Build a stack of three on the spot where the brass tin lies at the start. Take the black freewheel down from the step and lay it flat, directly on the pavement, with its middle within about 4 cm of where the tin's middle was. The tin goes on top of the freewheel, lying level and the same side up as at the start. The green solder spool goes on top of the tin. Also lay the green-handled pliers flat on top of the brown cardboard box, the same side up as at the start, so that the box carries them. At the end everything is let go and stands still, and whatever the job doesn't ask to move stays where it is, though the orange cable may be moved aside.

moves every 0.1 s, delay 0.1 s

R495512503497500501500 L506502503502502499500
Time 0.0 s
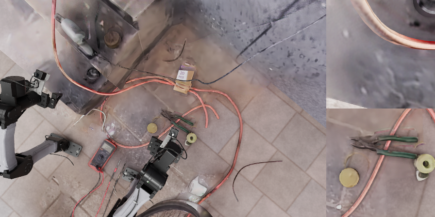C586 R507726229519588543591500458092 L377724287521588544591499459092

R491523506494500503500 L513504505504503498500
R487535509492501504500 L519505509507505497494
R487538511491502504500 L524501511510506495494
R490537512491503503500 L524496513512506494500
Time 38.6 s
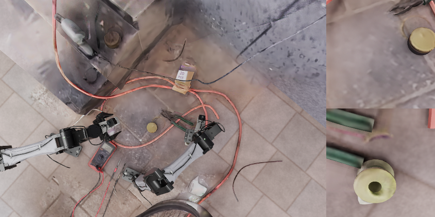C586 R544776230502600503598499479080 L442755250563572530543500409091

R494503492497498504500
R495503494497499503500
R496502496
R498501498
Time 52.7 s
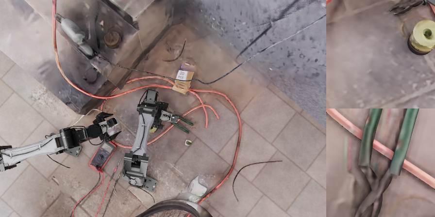C586 R506780257549586487471502404092 L442755250563572530543500409091

R510498496494512490500
R509497494493511491500
R509496495493510491500
R509496496493510491500
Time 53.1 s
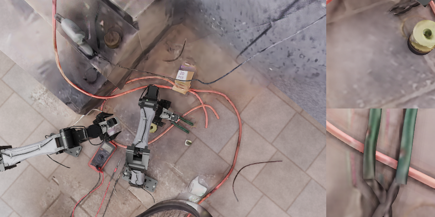C586 R509782259553583480462502408092 L442755250563572530543500409091

R509497494492510491500
R507496493493508493500
R505495491493505494500
R503493490494503496500
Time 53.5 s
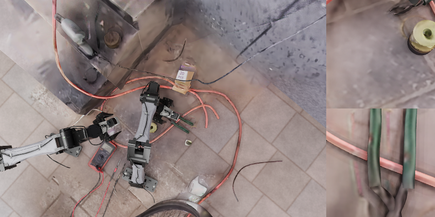C586 R510783260555580474454503411092 L442755250563572530543500409091

R503493491494502497500
R502494492495501497500
R502494493494501497500
R502496493495500498500
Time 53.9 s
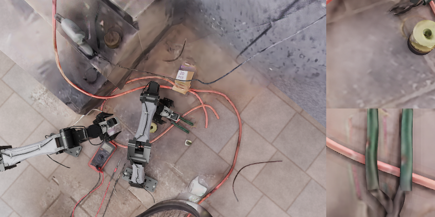C586 R511782259556578473453503412092 L442755250563572530543500409091

R501497494496500499500
R500498495497500500500
R500499497
hold
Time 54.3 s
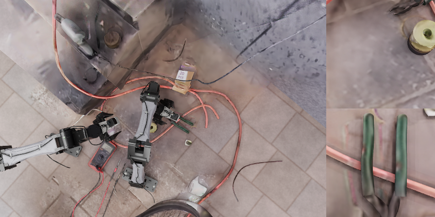C586 R511781258557576469452500412092 L442755250563572530543500409091

hold
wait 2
R507510497
R514519493
R520529489
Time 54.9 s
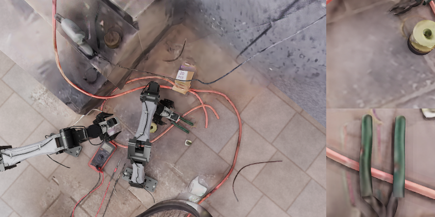C586 R511783256557576468452498412092 L442755250563572530543500409091

R525531490
R525525495505499499500
R521519501506498498500
R517514504507497498500
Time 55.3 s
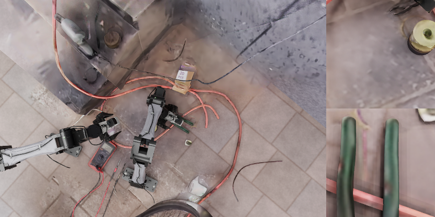C586 R518792250555575464450494413092 L442755250563572530543500409091

R515511504506497498500
R514509503505497499500
R513506503505498499500
R512505503505498499500
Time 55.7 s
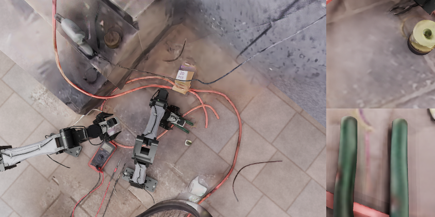C586 R521796250555576465451496413092 L442755250563572530543500409091

R510505502505498499500
R510505501504498499500
R510505501504498499500
R509503503504498499500
